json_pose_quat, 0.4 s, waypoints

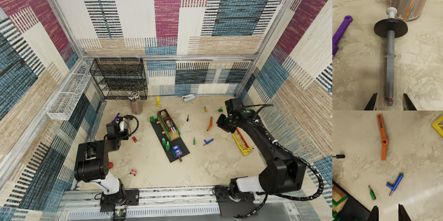R 323 -272 184, 38 4 -92, -52 -82 -25, 25. L 394 335 49, 76 -7 -65, -8 -100 1, 31. Camera -111 61 889, 62 -2 -78, -3 -100 0
{"right": {"position": [0.323, -0.272, 0.184], "rotation": [0.077, -0.936, 0.292, -0.180], "gripper": 0.025}, "left": {"position": [0.394, 0.335, 0.049], "rotation": [0.021, 0.907, -0.033, 0.419], "gripper": 0.031}}

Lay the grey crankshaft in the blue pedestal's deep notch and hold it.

{"right": {"rotation": [0.076, -0.936, 0.291, -0.181], "gripper": 0.026}, "left": {"position": [0.416, 0.333, 0.032], "rotation": [0.019, 0.907, -0.034, 0.420], "gripper": 0.030}}
